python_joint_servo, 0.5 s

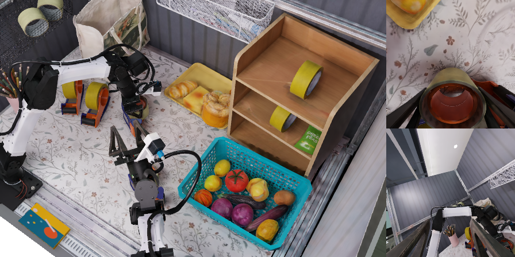R joints 43 54 16 72 -12 39, 193 -82 356, 47 69 56, 87 -23 -44, 71. L joints -20 129 107 -56 8 25, 448 118 44, 15 -18 -97, -72 -69 1, 85. Camera -249 -593 1248, 49 33 -81, 55 -83 -1
right.servo_j([0.743, 0.940, 0.279, 1.256, -0.201, 0.679])
right.gripper.move(0.071)
left.servo_j([-0.357, 2.251, 1.864, -0.984, 0.137, 0.442])
left.gripper.move(0.085)

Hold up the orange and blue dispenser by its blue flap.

right.servo_j([0.625, 1.118, 0.399, 1.288, -0.408, 0.758])
right.gripper.move(0.072)
left.servo_j([-0.353, 2.107, 1.869, -1.102, 0.270, 0.223])
left.gripper.move(0.081)
